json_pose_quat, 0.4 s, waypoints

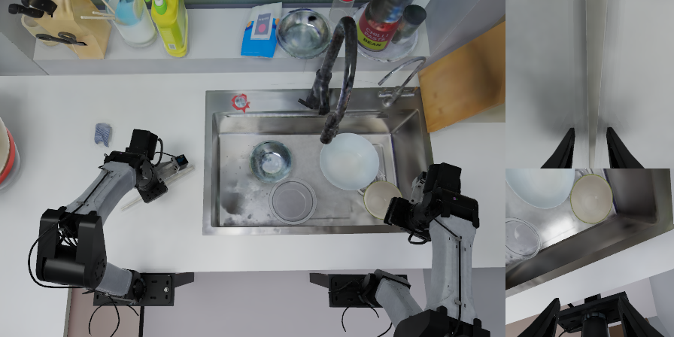R 171 -371 319, -1 0 -100, -40 -92 0, 65. L 275 275 220, 0 0 -100, -84 -54 0, 37. Camera 72 0 1239, 25 0 -97, 1 -100 0
{"right": {"position": [0.171, -0.371, 0.319], "rotation": [0.001, -0.979, 0.206, 0.004], "gripper": 0.065}, "left": {"position": [0.275, 0.275, 0.220], "rotation": [0.002, -0.877, 0.481, 0.001], "gripper": 0.037}}

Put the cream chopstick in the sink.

{"right": {"position": [0.171, -0.371, 0.318], "rotation": [0.003, -0.979, 0.204, 0.005], "gripper": 0.066}, "left": {"position": [0.273, 0.273, 0.213], "rotation": [0.002, -0.874, 0.486, 0.007], "gripper": 0.033}}
